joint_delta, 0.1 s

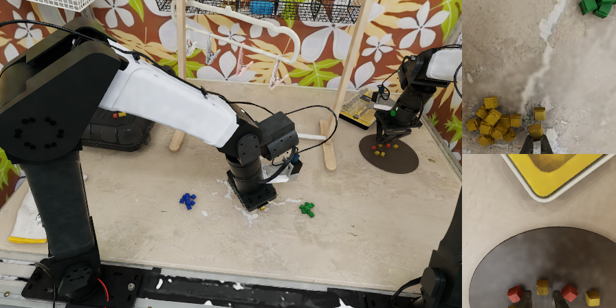R joints -7 127 101 -56 -3 -22, 455 -355 27, 13 3 -99, 26 -97 0, 17. L joints -57 102 62 -35 1 3, 197 0 29, 13 -22 -97, -87 -49 0, 8. Camera -162 38 539, 70 4 -71, 9 -100 3

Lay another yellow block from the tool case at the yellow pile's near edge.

R499502494503500503500 L499501483514498493495
